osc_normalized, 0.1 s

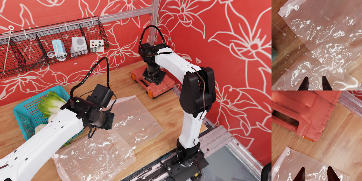R 364 -359 173, 16 -26 -95, -86 -52 0, 35. L 261 -36 167, 30 -22 -93, -61 -80 -1, 22. Camera -88 2 742, 59 -32 -75, -47 -88 1

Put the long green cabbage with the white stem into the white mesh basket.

[0.002, 0.000, 0.001, 0.000, 0.000, 0.000, 0.24, 0.038, 0.047, 0.003, -0.004, 0.002, 0.076, 0.32]
